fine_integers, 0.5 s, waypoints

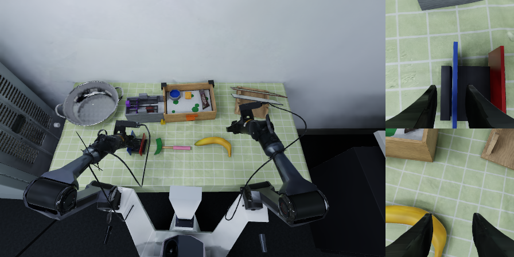R 277 -243 169, 52 11 -85, 22 -98 1, 35. L 243 248 79, 46 -5 -89, -10 -99 0, 26. Camera -142 -29 938, 46 -2 -89, 0 -100 2
27658,-24295,16878,-29535,-3318,-8464,3544,24328,24827,7881,30245,-1529,7328,2597

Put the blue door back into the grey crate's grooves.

27666,-24296,16876,-29530,-3346,-8468,3562,24339,24775,7784,30248,-1530,7297,0
